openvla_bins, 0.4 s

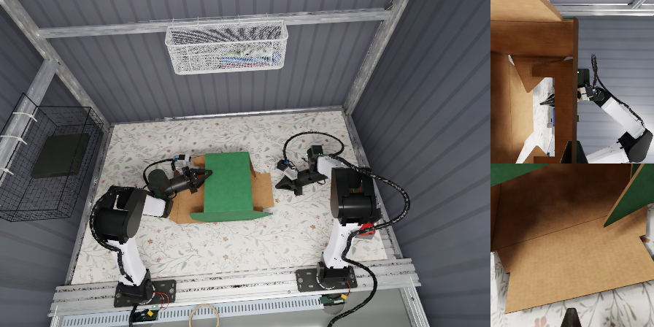R 130 91 1014, -80 33 49, 13 -71 69, 0. L -134 36 955, 92 -34 20, 0 -51 -86, 3. Camera 962, -1 -51 -86

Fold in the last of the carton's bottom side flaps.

129 159 108 107 138 144 0 128 128 128 128 128 128 0
